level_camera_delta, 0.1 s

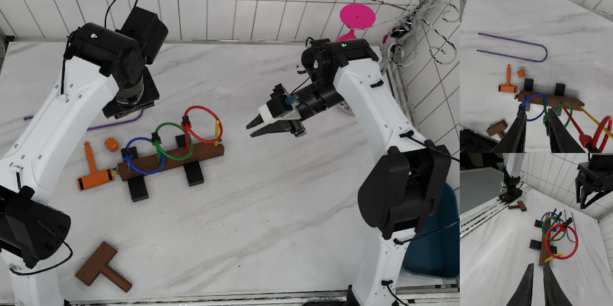R 89 632 350, -84 47 -28, -43 -23 87, 16. L -162 632 400, -17 94 29, 89 1 46, 30. Camera 849, 6 90 42, 100 -6 0

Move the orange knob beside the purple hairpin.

L465505507497498494504
